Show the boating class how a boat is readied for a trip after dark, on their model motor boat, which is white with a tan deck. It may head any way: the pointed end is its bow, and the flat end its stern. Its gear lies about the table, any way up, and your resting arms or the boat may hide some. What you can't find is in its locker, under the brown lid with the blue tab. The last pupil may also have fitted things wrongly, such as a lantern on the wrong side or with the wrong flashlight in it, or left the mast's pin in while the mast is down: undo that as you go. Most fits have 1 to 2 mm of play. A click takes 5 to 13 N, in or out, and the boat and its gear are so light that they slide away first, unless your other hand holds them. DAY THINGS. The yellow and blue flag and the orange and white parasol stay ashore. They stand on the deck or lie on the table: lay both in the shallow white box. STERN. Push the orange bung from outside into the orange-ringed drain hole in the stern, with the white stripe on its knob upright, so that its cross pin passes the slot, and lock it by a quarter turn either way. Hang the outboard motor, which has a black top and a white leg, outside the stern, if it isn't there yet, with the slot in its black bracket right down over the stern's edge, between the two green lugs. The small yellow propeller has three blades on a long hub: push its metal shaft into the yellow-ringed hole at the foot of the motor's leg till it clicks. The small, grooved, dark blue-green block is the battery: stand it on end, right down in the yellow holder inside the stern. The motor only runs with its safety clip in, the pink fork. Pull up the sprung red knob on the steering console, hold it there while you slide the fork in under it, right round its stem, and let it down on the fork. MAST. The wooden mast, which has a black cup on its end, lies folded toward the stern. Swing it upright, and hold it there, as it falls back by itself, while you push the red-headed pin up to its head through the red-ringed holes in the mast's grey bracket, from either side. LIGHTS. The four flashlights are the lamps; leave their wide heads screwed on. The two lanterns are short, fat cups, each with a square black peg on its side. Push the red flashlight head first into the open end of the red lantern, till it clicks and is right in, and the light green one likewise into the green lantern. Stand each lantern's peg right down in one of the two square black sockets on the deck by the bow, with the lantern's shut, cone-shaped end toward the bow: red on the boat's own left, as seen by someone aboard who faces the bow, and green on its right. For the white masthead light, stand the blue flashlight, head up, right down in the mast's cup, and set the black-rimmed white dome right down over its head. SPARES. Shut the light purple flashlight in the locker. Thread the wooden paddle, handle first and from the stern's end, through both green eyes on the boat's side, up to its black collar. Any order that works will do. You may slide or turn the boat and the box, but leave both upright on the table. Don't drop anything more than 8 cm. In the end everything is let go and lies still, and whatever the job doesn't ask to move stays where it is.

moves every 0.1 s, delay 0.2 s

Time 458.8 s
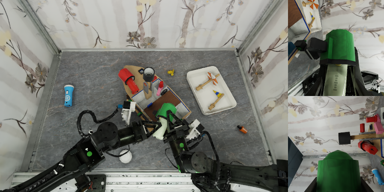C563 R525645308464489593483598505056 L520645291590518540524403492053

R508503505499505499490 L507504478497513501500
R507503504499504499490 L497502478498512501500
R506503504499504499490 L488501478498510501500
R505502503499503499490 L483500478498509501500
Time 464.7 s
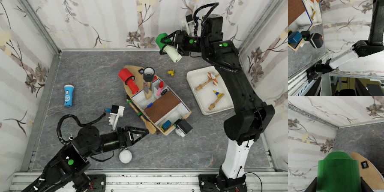C563 R521632381416540536551582526056 L509643283593519531523403491054

R482536506502490493490
R482538505502490493490
R479540507504489492490
R482533504503491494490
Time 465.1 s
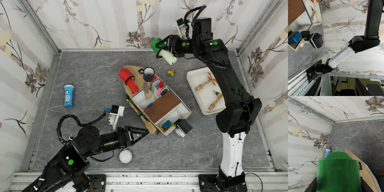C563 R516642385416546530554578531056 L509643283593519531523403491054

R482537502501492494490
R482539502502492494490
R481541504503492494490
R483535503503493495490
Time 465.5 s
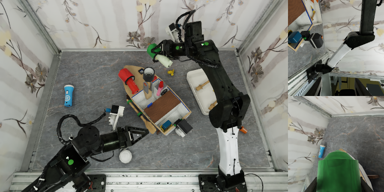C563 R512653386417550525556575536056 L509643283593519531523403491054

R478525499502495496490
R475512496502497497490
R472503495503498498490
R472502495503498499490
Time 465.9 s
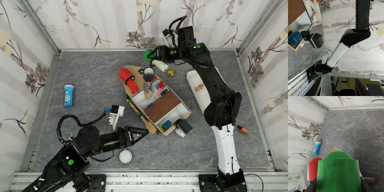C563 R507662386418554520557573538056 L509643283593519531523403491054

R477505498
R483505500
R487505501
R489506500
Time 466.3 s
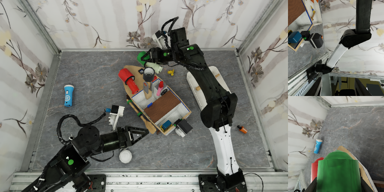C563 R500662383418554518557571541056 L509643283593519531523403491054

R489505498
R488498496
R487489496505500502490
R489489495504500501490
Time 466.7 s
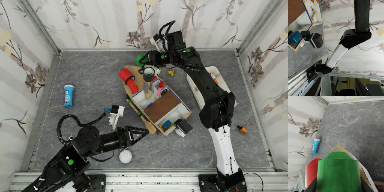C563 R498667383419556518558572539056 L509643283593519531523403492054

R491489496503500501490
R493489498503500501490
R495489499503500501490
R496489499504500501490
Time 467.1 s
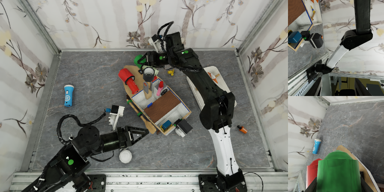C563 R496666382419555518557572540056 L509643283593519531523403492054

R496489499504500500490
R496489499503500500490
R496490499503500501490
R498489500
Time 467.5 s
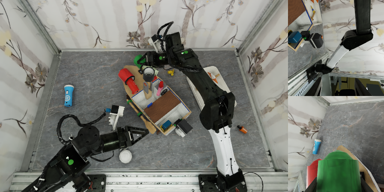C563 R496666382419555519558572539056 L509643283593519531523403492054

R500490501
R501493501
R501499501
R501503501
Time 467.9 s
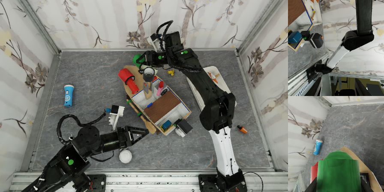C563 R495663381418554520557571542056 L509643283593519531523403492054

R501505501
R501505500
R501505500
R500505500
R500503500
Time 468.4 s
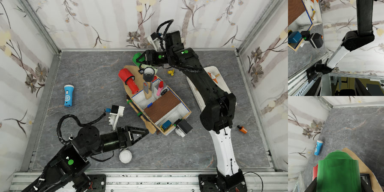C563 R495663381418553520557571542056 L509643283593519531523403492054

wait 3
R500506500499500499490
R500511500498500499490
R500512500
R500513500497500499490
R500512501
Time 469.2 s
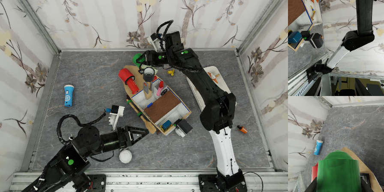C563 R495664381418554520557571542056 L509643283593519531523403492054

R500512501498500499490
R499514501
R499517501
R500520502
R502521502499500500490
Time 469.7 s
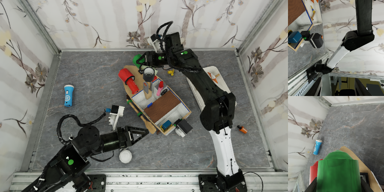C563 R495665381418554520557571541056 L509643283593519531523403492054

R502519502501499500490
R501513501
R500506500
R500505500
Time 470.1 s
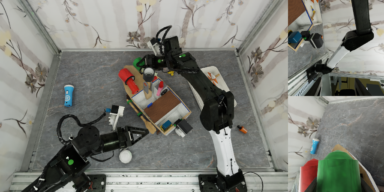C563 R495672381419555519558571540056 L509643283593519531523403492054

R501508499
R500505499
R501504499
R501504499
